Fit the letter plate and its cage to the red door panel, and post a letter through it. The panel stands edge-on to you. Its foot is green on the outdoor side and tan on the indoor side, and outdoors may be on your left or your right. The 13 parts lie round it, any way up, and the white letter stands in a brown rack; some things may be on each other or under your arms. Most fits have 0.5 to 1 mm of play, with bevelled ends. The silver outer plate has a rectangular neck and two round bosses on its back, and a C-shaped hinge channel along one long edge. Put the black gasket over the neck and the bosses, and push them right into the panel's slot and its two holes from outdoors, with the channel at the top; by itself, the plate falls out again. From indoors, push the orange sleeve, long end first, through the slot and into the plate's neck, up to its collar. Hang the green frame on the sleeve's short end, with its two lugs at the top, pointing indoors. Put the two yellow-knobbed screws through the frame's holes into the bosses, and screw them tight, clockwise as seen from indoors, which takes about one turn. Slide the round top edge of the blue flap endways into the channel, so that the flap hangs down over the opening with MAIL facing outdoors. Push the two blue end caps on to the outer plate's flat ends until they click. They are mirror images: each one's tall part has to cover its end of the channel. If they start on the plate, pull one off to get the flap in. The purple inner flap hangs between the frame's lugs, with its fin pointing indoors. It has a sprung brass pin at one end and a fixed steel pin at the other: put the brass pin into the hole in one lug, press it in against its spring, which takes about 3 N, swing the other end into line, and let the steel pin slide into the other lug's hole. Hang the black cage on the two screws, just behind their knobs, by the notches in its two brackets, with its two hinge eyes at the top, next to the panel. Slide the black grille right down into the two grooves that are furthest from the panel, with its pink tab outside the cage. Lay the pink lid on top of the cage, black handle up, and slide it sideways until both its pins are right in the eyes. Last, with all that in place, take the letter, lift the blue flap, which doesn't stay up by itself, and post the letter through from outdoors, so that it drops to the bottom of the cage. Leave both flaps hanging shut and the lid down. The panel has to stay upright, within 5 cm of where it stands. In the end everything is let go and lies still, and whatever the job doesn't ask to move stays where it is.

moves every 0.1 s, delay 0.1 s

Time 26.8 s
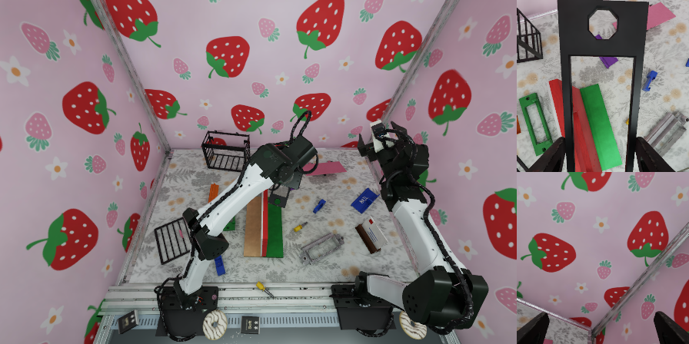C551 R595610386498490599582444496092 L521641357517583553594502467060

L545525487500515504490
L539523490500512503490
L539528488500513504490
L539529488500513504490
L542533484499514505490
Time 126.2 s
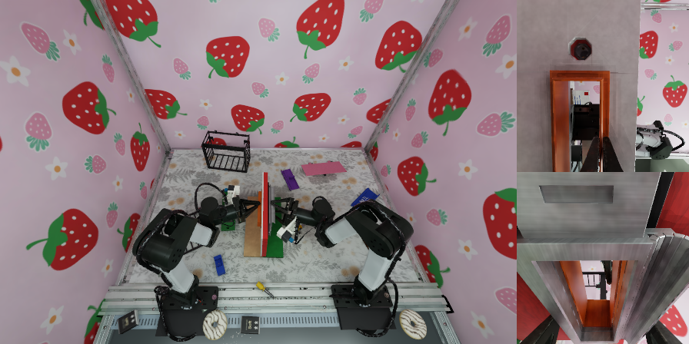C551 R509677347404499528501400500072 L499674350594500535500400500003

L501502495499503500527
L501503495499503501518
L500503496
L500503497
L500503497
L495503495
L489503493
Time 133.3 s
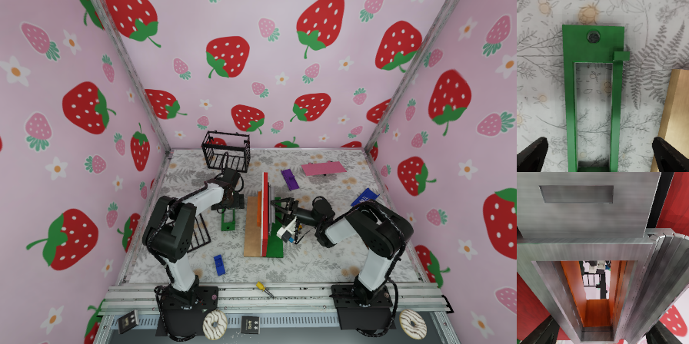C551 R509677347404499528501400500072 L465706365499596529600498507092

L493506493496500502500
L494509495496500501500
L495512496496500501500
L495516497497499501500
L496516499
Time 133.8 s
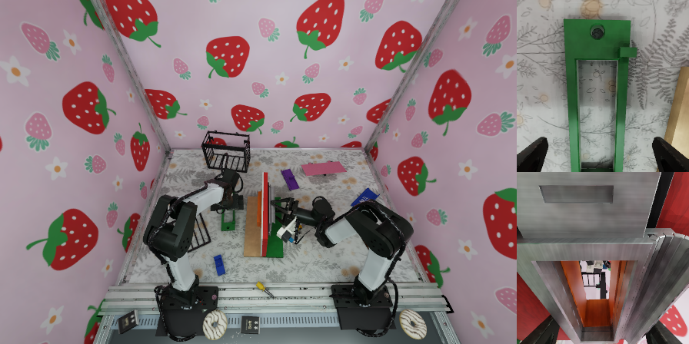C551 R509677347404499528501400500072 L464708365498596527600500507092

L497512499
L497510501
L497510501
L496511501
L496512500
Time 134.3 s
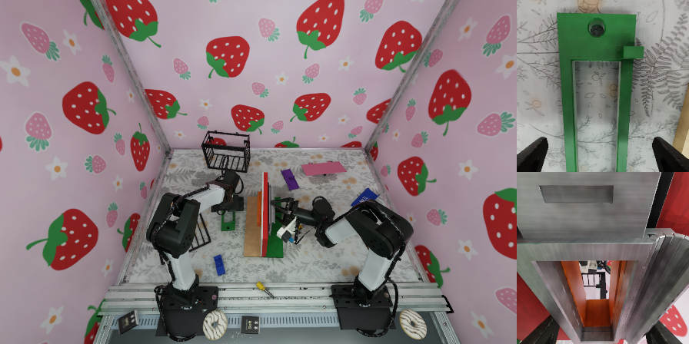C551 R509677347404499528501400500072 L464711365498596527600500507092

L496512500
L497511500
L497509500
L496506499
L496504498
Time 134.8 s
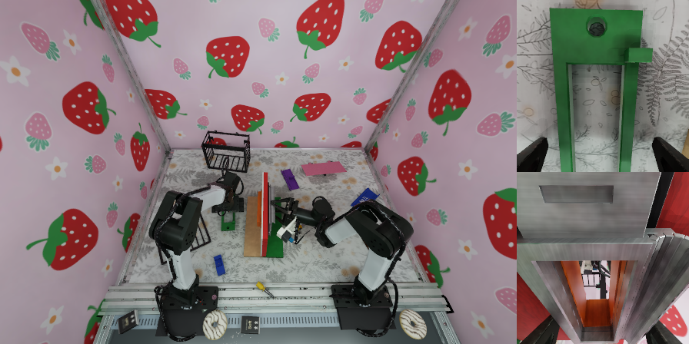C551 R509677347404499528501400500072 L464714366498596527600500507092

L496504498
L496504497
L496504497
L496504497
L496503497
L496503497
L496503497
L496503497
L496503497
L497503497
L499503497
L500502497
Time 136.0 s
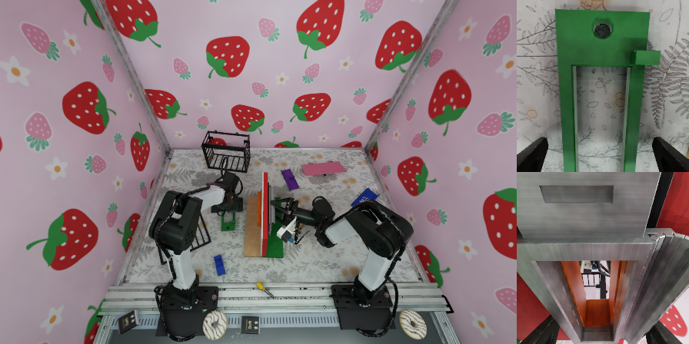C551 R509677347404499528501400500072 L463714366498596526600500508092

L500502498
L500502498
L500502498
L500501498
L500501498
L500501498
L500501498
L500501498
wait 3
L501500499499500500460
L500500499499500500460
L501500499499500500460
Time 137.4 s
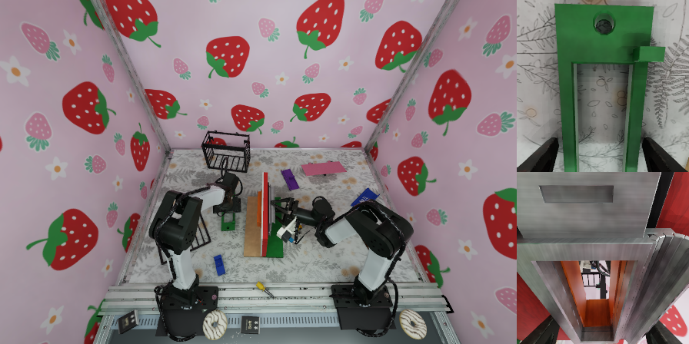C551 R509677347404499528501400500072 L463715366498597526600500508067

L501500500499500500460
L500500500499500500460
L500500500499500500460
L500491500
L501481500
L508469499501500496490
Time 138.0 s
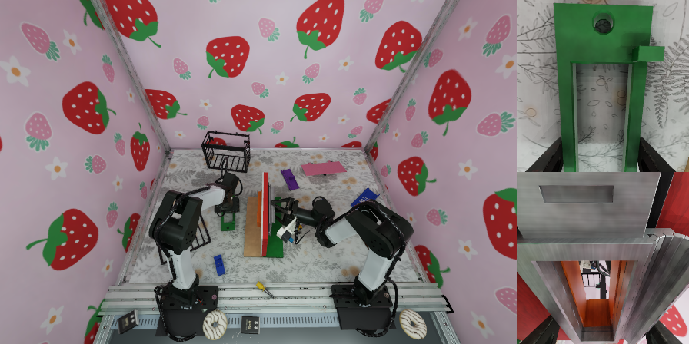C551 R509677347404499528501400500072 L462715365498597525600500508060

L515459499503500492490
L522447505505502484490
L527437512506504478490
L522432514508504473490
L514432511509503471490
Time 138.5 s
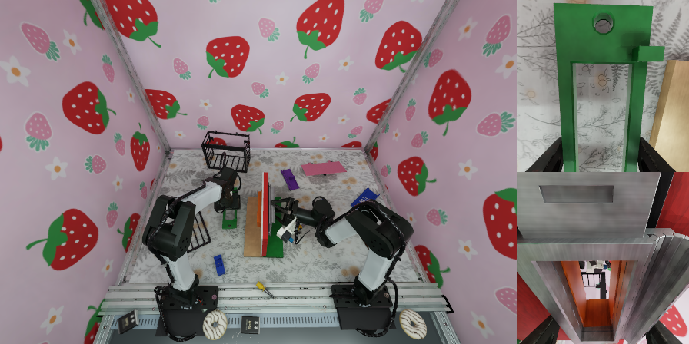C551 R509677347404499528501400500072 L466704365510597524599489506060

L507435505510501471490
L508436503512501471490
L510441500514500472490
L511446497515498472490
L511452496516497472490
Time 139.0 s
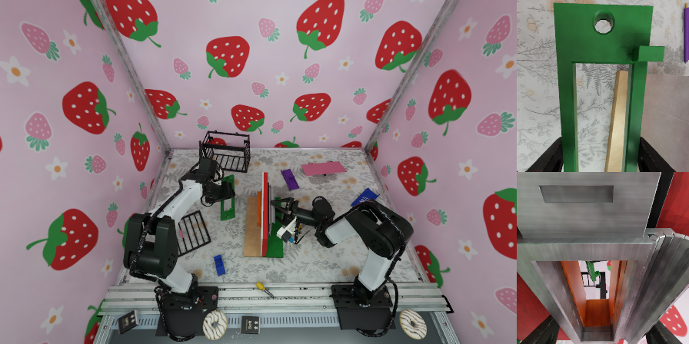C551 R509677347404499528501400500072 L465686365536587534591459507060

L512452500517496471490
L512452503518495470490
L514452505519496470490
L515454504519497469490
L516454503520498469490
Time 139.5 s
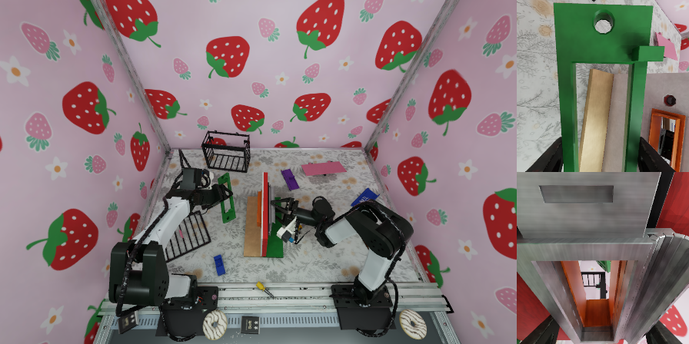C551 R509677347404499528501400500072 L465679360555569547574434510060

L517455502519500468490
L519455501519502468490
L521456499519505468490
L522457496518507468490
L524459494516511469490
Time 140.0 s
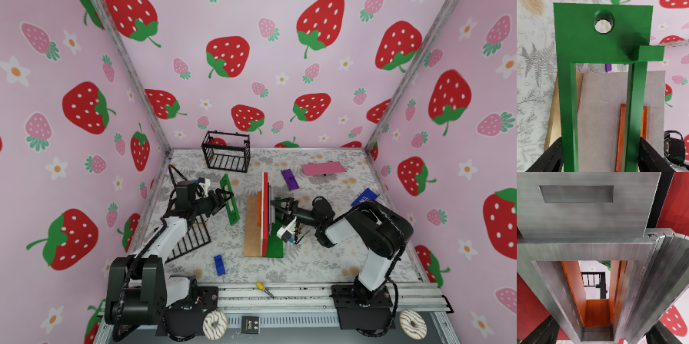C551 R509677347404499528501400500072 L469677357571544555547412509060

L525460492516513470490
L526467490514516473490
L527474487511518476490
L529478485510520479490
L531481484510522481490
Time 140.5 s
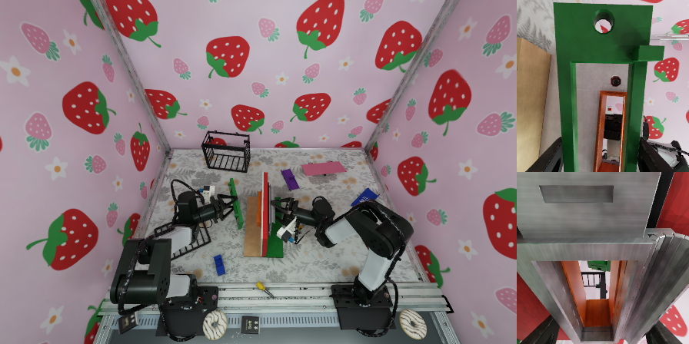C551 R509677347404499528501400500072 L476679354586519548518402507060

L530484484510521484490
L527484486510518488490
L523482488511515491490
L519481489512512493490
L516482493511509494490
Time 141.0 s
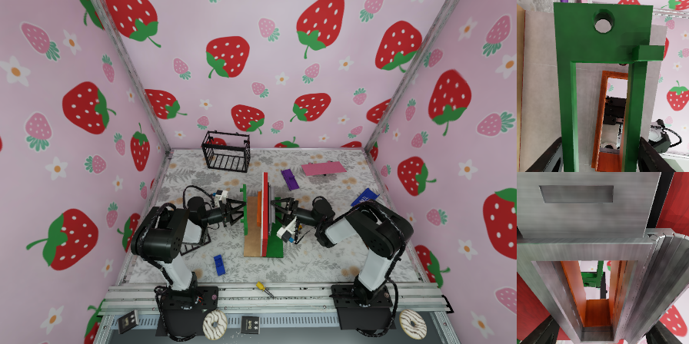C551 R509677347404499528501400500072 L485683350595507531504401510060

L515481495511506496490
L514480497511505497490
L513480499511504497490
L512482501510502497490
L513482503510501497490
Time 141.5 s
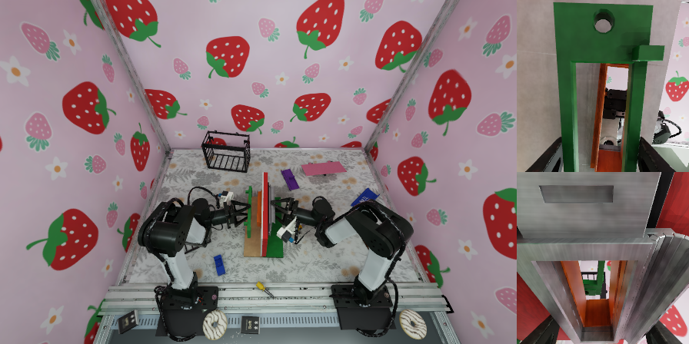C551 R509677347404499528501400500072 L490683347597504525502400509060

L511483504509501498490
L507483504509500498490
L504483505509500498490
L504483505509500498490
L504483504509501498490
